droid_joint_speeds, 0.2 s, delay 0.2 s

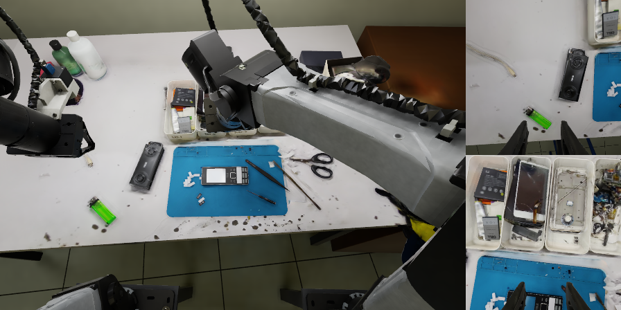R joints 41 107 86 -44 15 29, 369 29 125, 49 8 -87, 15 -99 -1, 42. L joints 19 76 69 -65 6 18, 271 305 169, 32 0 -95, 0 -100 0, 35. Camera 54 14 552, 47 1 -88, 2 -100 0

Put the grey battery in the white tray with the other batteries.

[-0.10, -0.19, -0.11, -0.11, -0.04, -0.08, 0.56, 0.00, 0.00, 0.00, 0.00, 0.00, 0.00, 0.63]
